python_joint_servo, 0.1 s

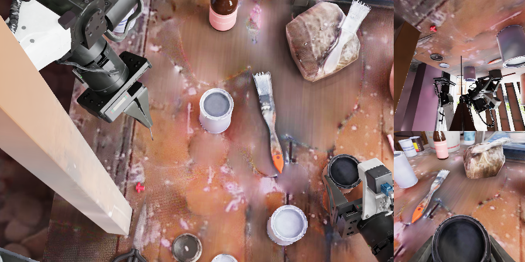R joints 2 108 16 66 -36 -13, 340 -198 40, 70 61 -36, 64 -76 -5, 60. L joints -15 105 89 -79 38 -83, 284 126 168, -23 -57 -78, 94 -35 -3, 0. Camera 68 -33 980, 27 10 -96, 34 -94 0
right.servo_j([0.038, 1.892, 0.287, 1.147, -0.629, -0.232])
right.gripper.move(0.060)
left.servo_j([-0.266, 1.837, 1.559, -1.387, 0.662, -1.455])
left.gripper.move(0.000)

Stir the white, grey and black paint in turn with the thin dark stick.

right.servo_j([0.169, 1.684, 0.342, 0.881, -0.608, -0.220])
right.gripper.move(0.047)
